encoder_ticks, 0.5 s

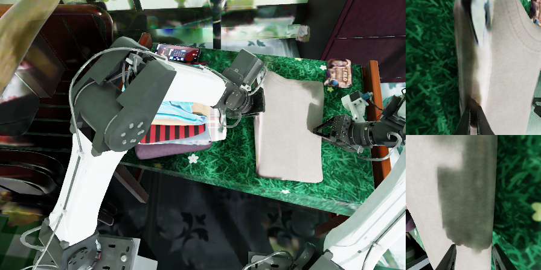R joints -32 129 70 -32 -43 -24, 366 -314 42, 35 58 -73, -3 -77 -63, 45. L joints -38 134 85 -7 8 -43, 421 -131 66, 36 -45 -81, -5 -88 47, 9. Camera -17 -60 686, 48 10 -87, 11 -99 -5
1678,3520,2846,1679,1563,1778,45,1621,3568,3019,1966,2139,1563,9

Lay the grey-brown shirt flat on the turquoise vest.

1678,3520,2849,1677,1565,1779,7,1622,3569,3021,1963,2141,1562,0
